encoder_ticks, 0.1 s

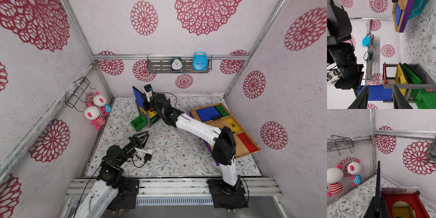R joints 50 121 108 8 6 2, 425 182 338, 72 69 -8, 69 -73 0, 6. L joints -21 26 12 14 22 88, 223 154 238, 74 -68 0, 0 0 -100, 39. Camera -61 61 800, 64 0 -77, -1 -100 0
2618,3421,3278,2139,2121,2073,6,1809,2340,2179,2206,2300,3052,39

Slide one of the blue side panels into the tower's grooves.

2618,3429,3257,2175,2121,2076,2,1809,2340,2179,2207,2300,3052,40
